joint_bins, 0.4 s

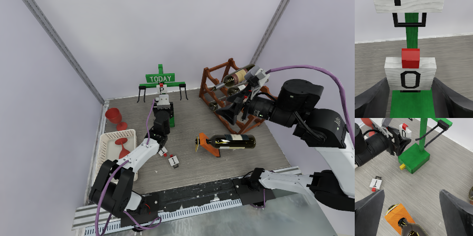R joints 39 66 99 -48 -1 0, 244 -107 442, 74 62 -27, 64 -77 0, 69. L joints -34 91 54 33 -28 0, 443 109 232, 99 -9 -6, -9 -100 -3, 50. Camera -27 107 824, 53 -8 -84, -17 -99 -1

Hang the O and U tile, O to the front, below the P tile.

128 128 128 128 128 128 203 128 129 128 129 128 129 122
